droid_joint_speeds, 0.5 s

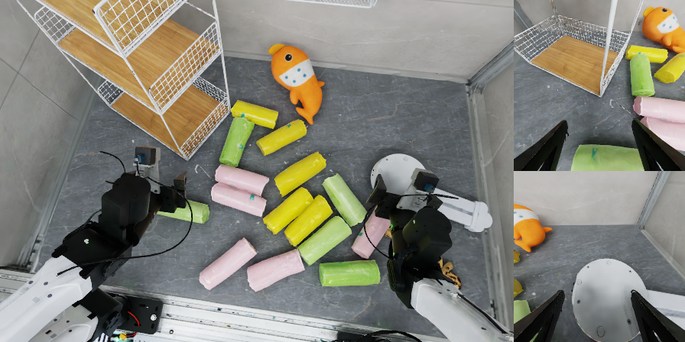R joints 2 87 20 44 7 2, 378 -309 84, 92 -9 -39, -9 -100 1, 88. L joints -21 63 27 -4 -16 -13, 312 235 113, 79 -1 -61, 0 -100 1, 82. Camera 150 -3 723, 31 5 -95, 15 -99 0

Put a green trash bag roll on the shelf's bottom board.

[0.00, 0.00, 0.00, 0.00, 0.00, 0.00, 0.00, -0.20, 0.80, 0.85, -0.45, 0.19, -0.05, 0.07]
